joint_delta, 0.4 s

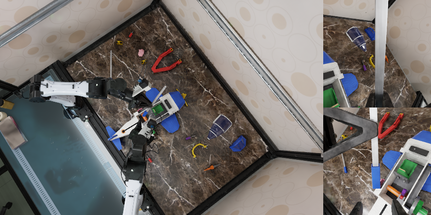R joints 48 68 64 -31 -2 26, 245 -35 276, 51 62 -60, 49 -78 -39, 34. L joints -34 77 63 -9 21 -33, 319 18 301, 51 -77 -37, -50 -62 61, 8. Camera 262 -157 1346, 9 12 -99, 81 -59 0

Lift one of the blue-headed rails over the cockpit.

R502518495522504499501 L500500500500500500495
